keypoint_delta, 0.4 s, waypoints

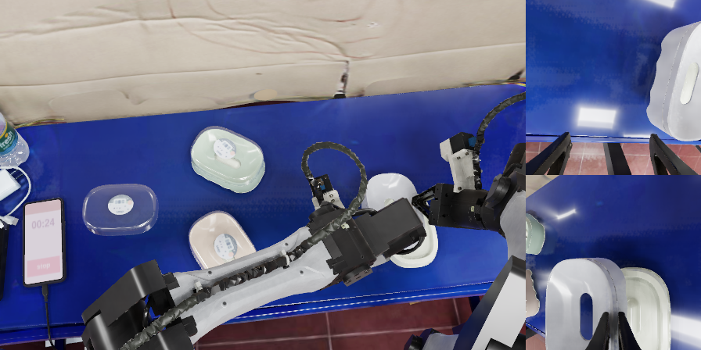R 263 854 324, -48 78 40, 87 49 9, 10. L 128 836 236, 13 94 31, 94 -22 28, 72. Camera 932, 0 92 40, 100 0 0

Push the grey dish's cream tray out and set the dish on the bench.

R462489535518508508501496505 L455486472481506528447494490
